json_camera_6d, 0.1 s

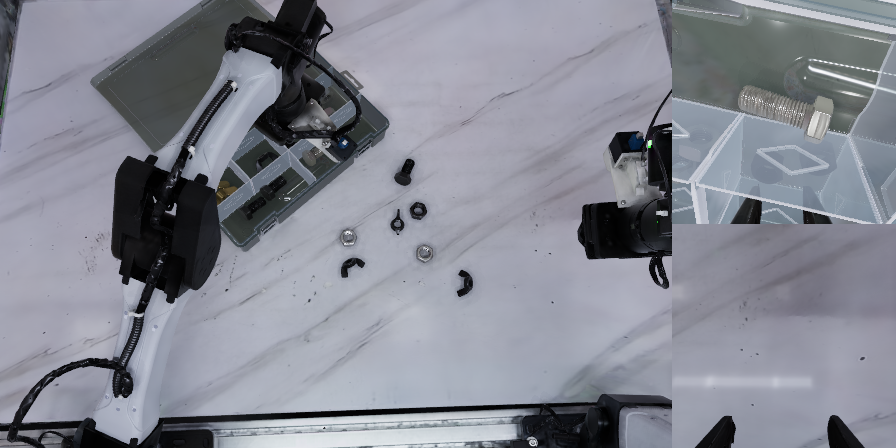R 352 13 814, -1 9 100, 100 -6 1, 59. L -65 -149 956, 5 21 98, -61 78 -13, 29. Camera 901, 0 -33 -94
{"right": {"position": [0.352, 0.013, 0.814], "rotation": [-0.058, -0.995, 0.085, 0.998, -0.057, 0.015], "gripper": 0.059}, "left": {"position": [-0.065, -0.149, 0.956], "rotation": [0.789, 0.591, -0.169, -0.612, 0.779, -0.133], "gripper": 0.029}}

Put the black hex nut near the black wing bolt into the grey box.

{"right": {"position": [0.352, 0.013, 0.814], "rotation": [-0.058, -0.995, 0.085, 0.998, -0.057, 0.015], "gripper": 0.060}, "left": {"position": [-0.065, -0.150, 0.953], "rotation": [0.790, 0.589, -0.169, -0.611, 0.780, -0.133], "gripper": 0.028}}
